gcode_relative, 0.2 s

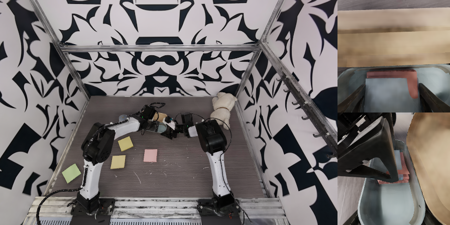R 449 -27 12, 21 90 -39, 97 -23 0, 74. L 465 58 33, 51 -11 -85, -22 -97 0, 75. Camera -118 -66 901, 62 1 -78, 1 -100 0

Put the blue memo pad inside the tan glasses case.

T1 G91 G1 X0.0 Y0.0 Z0.0 A0.0 B0.0 C0.0 S33.2
T2 G91 G1 X0.5 Y0.1 Z0.0 A-0.2 B-0.1 C0.1 S34.5
